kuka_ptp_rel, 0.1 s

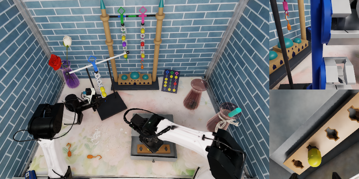R joints 53 90 63 -61 4 98, 175 -95 94, 7 -2 -100, -72 -70 -3, 43. L joints 3 121 51 69 64 2, 452 175 144, 47 -88 -1, -88 -47 -1, 20. Camera -89 -39 847, 65 3 -76, 1 -100 -3

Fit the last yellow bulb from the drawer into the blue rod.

R: PTP_REL {A1 0.17, A2 0.81, A3 -1.02, A4 1.53, A5 0.10, A6 0.10}
R: GRIP(41.9)
L: GRIP(8.2)
